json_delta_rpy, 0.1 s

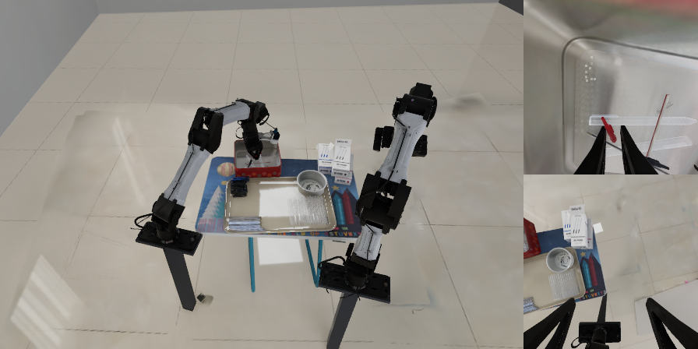R 275 -356 311, 49 -2 -87, 1 -100 2, 95. L 483 143 17, 6 -13 -99, -87 -50 2, 20. Camera -599 -182 953, 71 19 -68, 26 -96 0

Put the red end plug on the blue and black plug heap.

{"left": {"position": {"x": -0.4, "y": 0.1, "z": -1.1}, "rotation": {"roll": 0.2, "pitch": 0.6, "yaw": -0.1}}}
